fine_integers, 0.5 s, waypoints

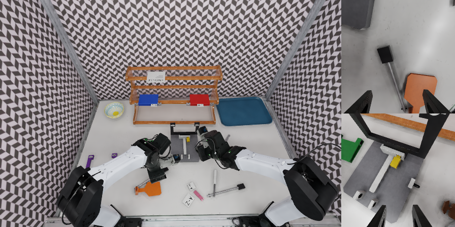R 323 -69 77, 57 36 -74, 42 -90 -11, 38. L 210 141 69, 7 -9 -99, -95 -31 -4, 73. Camera -104 64 875, 64 1 -77, -1 -100 -2
32299,-6915,7693,-26623,-5385,-9741,3779,20981,14052,6851,25171,-18210,1653,7262

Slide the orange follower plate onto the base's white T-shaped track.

26956,-9603,7535,-24160,-8953,-9202,3812,17442,15964,7080,25754,-20163,-2280,7218
